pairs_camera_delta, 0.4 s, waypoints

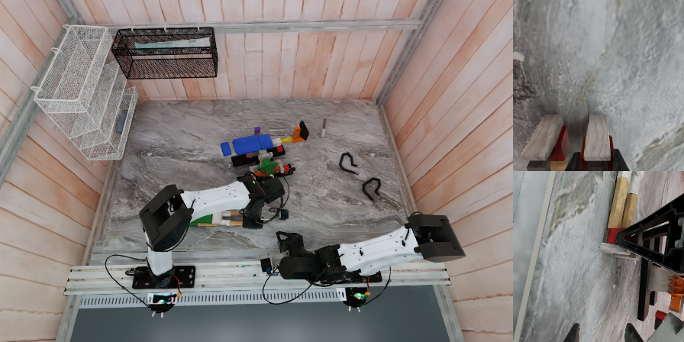R 77 223 909, -47 -29 83, -18 -89 -42, 33. L -9 175 965, 2 49 87, -3 87 -49, 22. Camera 966, -1 -49 -87

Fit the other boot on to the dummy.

R: position x=+0 y=+0 z=+0 rotation rx=+0.0 ry=-0.1 rz=+0.0 grip=+1 | L: position x=+2 y=+3 z=+6 rotation rx=+0.4 ry=-0.2 rz=-0.4 grip=-22
